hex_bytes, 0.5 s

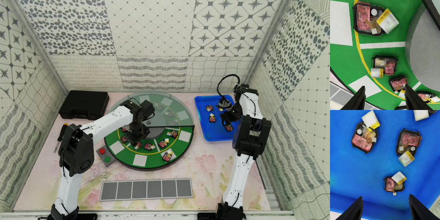R 360 806 576, -6 99 10, 90 1 43, 66. L -120 790 443, -1 100 -1, 67 1 74, 57. Camera 874, 1 77 63, 100 -1 0

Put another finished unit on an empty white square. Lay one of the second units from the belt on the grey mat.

7F18A18347F87F67EE44E800800800800800800609
